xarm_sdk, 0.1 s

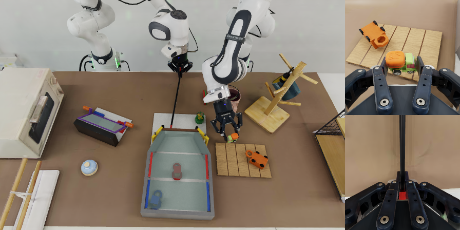R 199 50 43, 2 7 -100, -16 -99 -7, 9. L 596 257 65, 78 28 -56, 26 -96 -11, 51. Camera 1060 -9 886, -58 1 -82, 1 100 1
right.set_servo_cartesian([198.8, 50.1, 43.2, -176.0, -0.5, -9.0])
right.set_gripper_position(87)
left.set_servo_cartesian([596.5, 257.3, 64.6, -168.5, -55.3, 5.6])
left.set_gripper_position(494)

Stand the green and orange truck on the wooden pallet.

right.set_servo_cartesian([198.7, 49.8, 43.4, -176.2, -0.5, -9.0])
right.set_gripper_position(0)
left.set_servo_cartesian([626.2, 265.1, 62.1, -166.9, -57.4, 5.7])
left.set_gripper_position(105)
